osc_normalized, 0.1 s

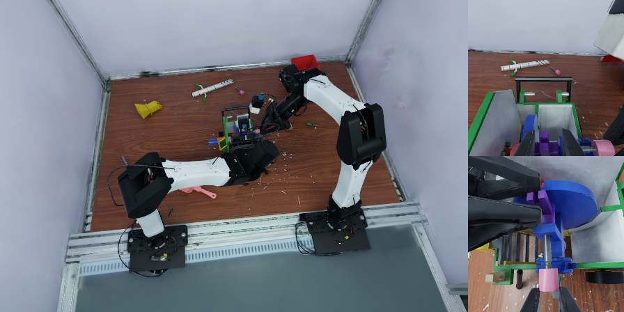R 298 -85 155, -20 68 -71, 97 2 -25, 14. L 282 -10 183, 96 3 -27, 4 -100 1, 21. Camera -199 45 936, 46 -2 -89, -9 -100 -2

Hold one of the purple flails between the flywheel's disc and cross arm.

[0.000, 0.008, 0.001, 0.000, 0.000, 0.000, 0.75, 0.000, 0.000, 0.000, 0.000, 0.000, 0.000, 0.51]
